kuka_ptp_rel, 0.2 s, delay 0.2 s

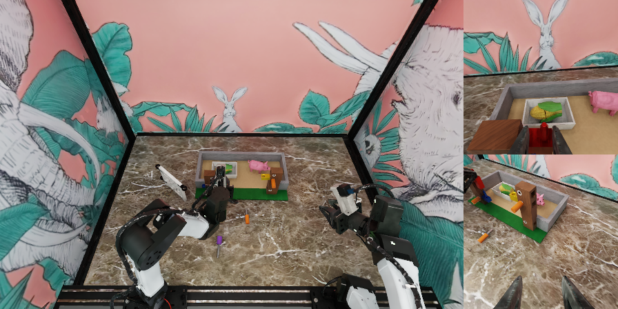R joints -13 40 35 -34 -38 -27, 245 -257 192, 73 45 -51, 52 -85 0, 42. L joints -44 102 37 54 -39 -4, 400 103 142, 99 -1 -15, -2 -100 -5, 24. Camera -106 61 884, 64 0 -77, 1 -100 1

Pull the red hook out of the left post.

R: GRIP(42.5)
L: PTP_REL {A1 -0.01, A2 -0.08, A3 -0.03, A4 -0.27, A5 0.01, A6 -0.10}
L: GRIP(23.7)
